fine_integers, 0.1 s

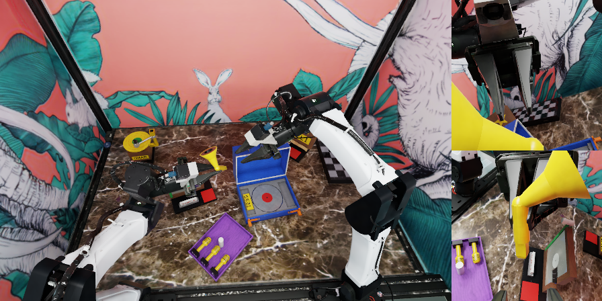R 300 -7 324, -23 87 -44, 88 38 30, 24. L 267 64 317, 18 -98 12, -87 -21 -44, 14. Camera -86 54 827, 63 -3 -78, -6 -100 -1
30015,-716,32399,-10294,-19356,-10038,2417,26682,6357,31693,10427,-13794,17411,1358

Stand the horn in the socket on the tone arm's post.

33322,216,33221,-10118,-18563,-11017,2387,29345,8741,29730,12672,-12374,17584,0
